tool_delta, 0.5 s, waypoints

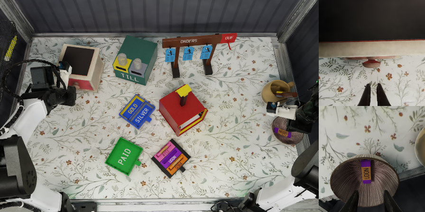R 483 840 293, 1 100 2, 37 -3 93, 34. L -329 845 420, 9 84 54, 99 -1 -16, 8. Camera 928, 1 92 40, 100 -1 0

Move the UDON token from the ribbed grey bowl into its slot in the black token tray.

R501493505505500500499 L500500500500500500500
